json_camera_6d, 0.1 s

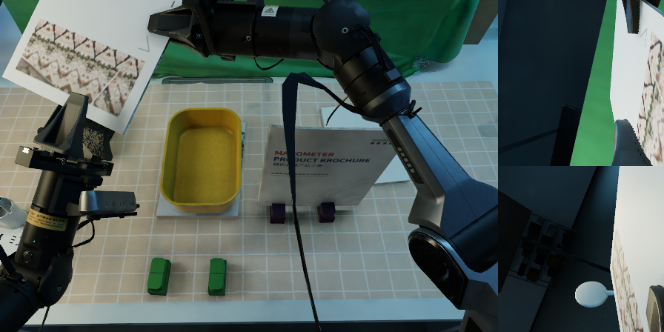R -110 -177 465, -96 -15 24, 22 12 97, 5. L -198 -70 457, 29 -96 2, 22 9 97, 34. Camera 732, -1 -52 -86
{"right": {"position": [-0.110, -0.177, 0.465], "rotation": [0.170, -0.982, 0.086, 0.219, 0.123, 0.968], "gripper": 0.005}, "left": {"position": [-0.198, -0.070, 0.457], "rotation": [0.932, 0.273, -0.237, 0.221, 0.087, 0.971], "gripper": 0.034}}

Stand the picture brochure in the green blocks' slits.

{"right": {"position": [-0.107, -0.179, 0.455], "rotation": [0.176, -0.982, 0.073, 0.208, 0.110, 0.972], "gripper": 0.000}, "left": {"position": [-0.215, -0.042, 0.462], "rotation": [0.940, 0.245, -0.236, 0.217, 0.101, 0.971], "gripper": 0.034}}
